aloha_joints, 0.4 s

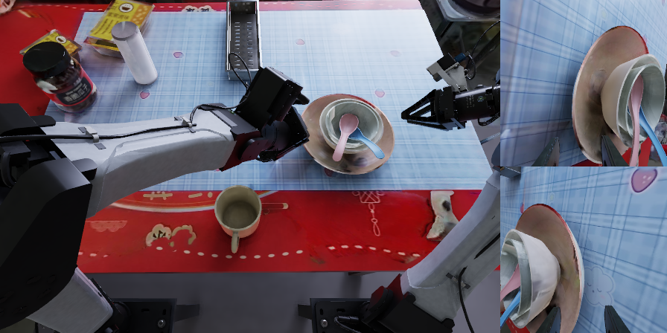R joints -35 136 112 -80 -44 -46, 402 -368 72, 25 68 -69, 18 -73 -65, 38. L joints -42 107 67 -8 6 -65, 345 -109 85, 42 -53 -74, 19 -74 64, 36. Camera 36 -18 578, 44 1 -90, 0 -100 -1
[-0.740, 1.862, 1.161, -0.135, 0.106, -1.133, 0.39, -0.607, 2.374, 1.950, -1.403, -0.774, -0.800, 0.41]

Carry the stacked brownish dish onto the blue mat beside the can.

[-0.748, 1.992, 1.220, -0.085, 0.120, -1.144, 0.40, -0.534, 2.307, 1.760, -1.218, -0.781, -0.713, 0.42]
